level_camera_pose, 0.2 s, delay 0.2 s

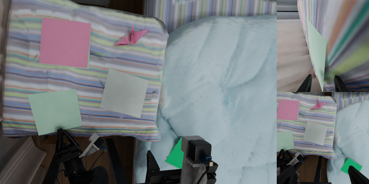R 172 406 -183, 0 89 45, 100 1 -3, 95. L -87 699 -203, -33 37 87, 9 93 -36, 40. Camera 929, 23 97 -10, 97 -24 0
R543601204500589545600501497095 L478675199467537587509593464040

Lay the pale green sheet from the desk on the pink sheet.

L475676206468537587505593462040
